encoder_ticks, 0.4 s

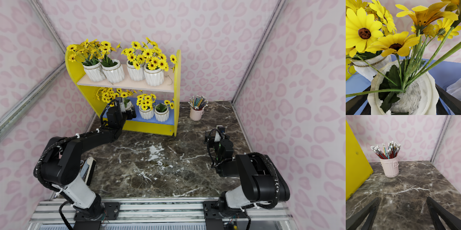R joints -2 90 14 63 0 0, 374 -314 112, 97 -2 -25, -2 -100 -1, 94. L joints -13 103 57 31 -14 -3, 522 234 192, 96 4 -26, 4 -100 0, 94. Camera -44 -56 799, 64 -1 -77, -1 -100 0
2028,3074,2205,2763,2046,2053,94,1906,3217,2700,2397,1891,2010,94

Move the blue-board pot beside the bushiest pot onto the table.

2028,3074,2205,2763,2046,2053,94,1908,3227,2698,2400,1898,2017,94
